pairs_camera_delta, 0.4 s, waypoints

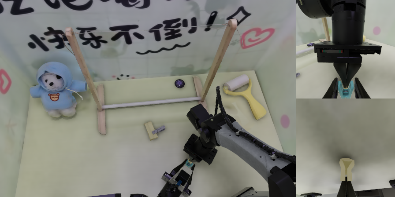R 159 220 799, -21 62 75, 80 55 -22, 2. L 139 226 749, 60 -68 42, 80 54 -26, 28. Camera 852, -1 -43 -90

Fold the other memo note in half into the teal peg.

R: rotation rx=+0.1 ry=+0.1 rz=-0.1 grip=-2 | L: position x=+0 y=+2 z=+5 rotation rx=-0.1 ry=-0.9 rz=+0.4 grip=+3
